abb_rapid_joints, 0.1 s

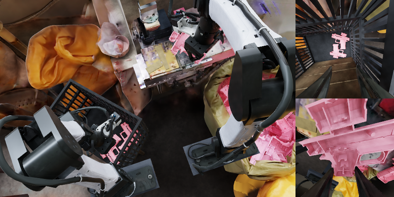R joints -8 98 79 -70 -7 -37, 309 -194 67, 4 12 -99, 49 -87 -9, 47. L joints 23 103 24 -11 13 80, 186 209 -143, 8 -19 -98, -84 -54 4, 55. Camera -10 0 694, 34 1 -94, -30 -94 -12
T_ROB_R: MoveAbsJ [-8.4,97.9,78.9,-70.4,-7.0,-37.3], vmax, fine, tool0;
T_ROB_R: g_MoveTo 47.4;
T_ROB_L: MoveAbsJ [22.6,103.4,24.1,-11.1,12.6,79.9], vmax, fine, tool0;
T_ROB_L: g_MoveTo 54.6;

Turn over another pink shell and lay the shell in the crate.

T_ROB_R: MoveAbsJ [-9.7,91.7,74.3,-66.2,-13.5,-43.1], vmax, fine, tool0;
T_ROB_R: g_MoveTo 32.1;
T_ROB_L: MoveAbsJ [22.9,92.6,25.9,-23.2,12.3,80.8], vmax, fine, tool0;
T_ROB_L: g_MoveTo 54.1;
